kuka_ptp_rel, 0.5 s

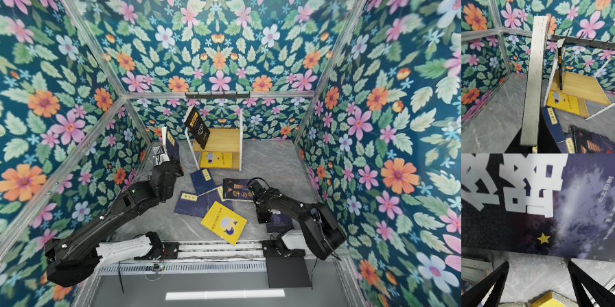R joints 29 77 34 -45 2 113, 165 -217 18, 4 -1 -100, -99 -13 -4, 89. L joints -50 58 70 -39 -56 -29, 280 198 371, 95 17 -27, 20 -98 8, 7. Camera -120 -48 891, 64 -1 -77, -2 -100 0

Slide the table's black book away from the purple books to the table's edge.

R: PTP_REL {A1 0.05, A2 1.24, A3 0.33, A4 0.04, A5 0.06, A6 0.06}
R: GRIP(89.6)
L: PTP_REL {A1 -1.44, A2 10.42, A3 9.53, A4 -0.63, A5 3.82, A6 3.73}
L: GRIP(0.0)
